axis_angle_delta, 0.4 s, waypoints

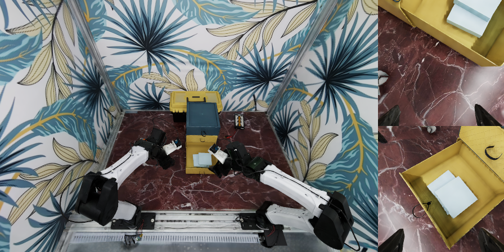R 238 -86 144, 43 53 -74, 81 -59 5, 84. L 280 150 107, 27 -38 -88, -85 -52 -3, 82. Camera -131 63 877, 64 -2 -77, 0 -100 2

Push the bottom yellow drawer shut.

right position: -2.9 1.1 -1.0; rotation: 0.42 -0.39 -0.82 35.5; gripper: 8.2
left rotation: 0.52 -0.85 0.06 0.1; gripper: 8.2
